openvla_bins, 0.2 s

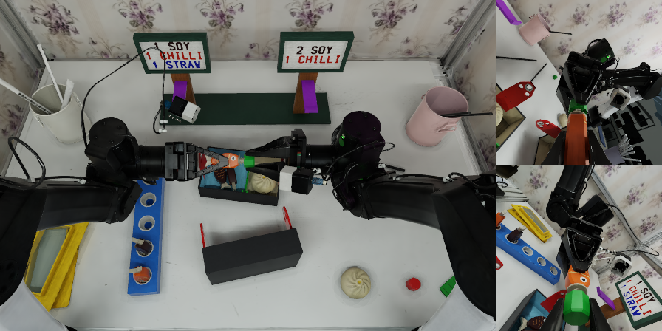R 9 -9 616, -100 1 1, -1 -94 -35, 21. L -48 -7 615, 100 0 0, 0 0 -100, 18. Camera 717, 0 -49 -87

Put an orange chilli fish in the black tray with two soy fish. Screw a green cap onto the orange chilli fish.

128 128 128 203 128 128 49 128 128 128 54 127 129 36
